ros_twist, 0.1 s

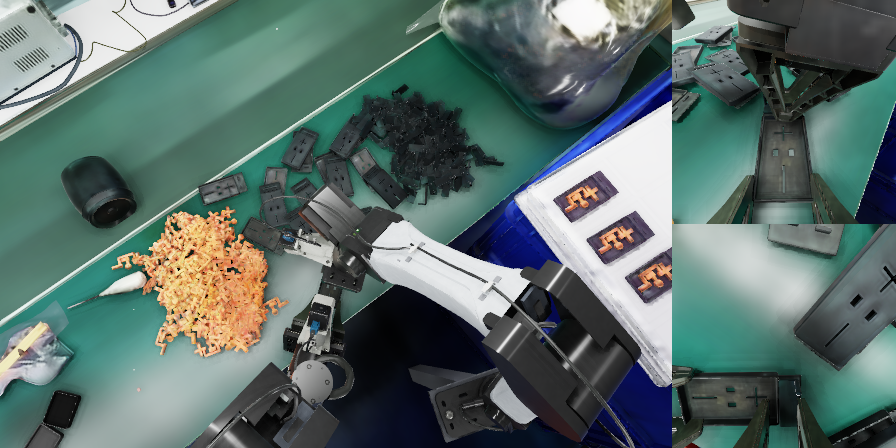R 290 -48 21, 10 17 -98, 84 -54 -1, 21. L 230 -6 12, 77 -50 -40, -54 -84 1, 41. Camera 152 -2 779, 27 -8 -96, -31 -95 0

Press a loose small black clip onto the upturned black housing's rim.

right_twist: {linear: {x: 0.000, y: -0.001, z: 0.023}, angular: {x: 0.00, y: 0.00, z: 0.00}}
right_gripper: {position: 0.028}
left_twist: {linear: {x: 0.000, y: 0.000, z: 0.000}, angular: {x: 0.00, y: 0.00, z: 0.00}}
left_gripper: {position: 0.030}
